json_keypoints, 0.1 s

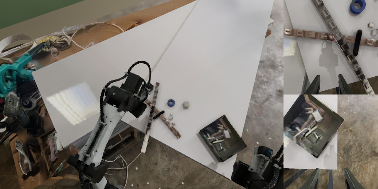R 307 -258 325, 53 -2 -85, -5 -100 -1, 42. L 382 198 299, 36 -14 -92, -32 -95 2, 31. Camera 97 52 970, 46 21 -86, 42 -91 0
{"right": {"points": [243.9, -255.7, 427.2, 309.1, -227.0, 325.8, 305.8, -289.0, 325.1]}, "left": {"points": [338.1, 215.1, 409.0, 373.6, 173.7, 299.2, 390.0, 221.7, 298.1]}}

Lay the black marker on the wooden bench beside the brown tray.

{"right": {"points": [243.8, -255.7, 427.3, 309.0, -226.6, 325.9, 305.8, -289.1, 325.2]}, "left": {"points": [351.1, 187.5, 405.1, 382.8, 150.9, 292.6, 400.2, 197.0, 293.3]}}
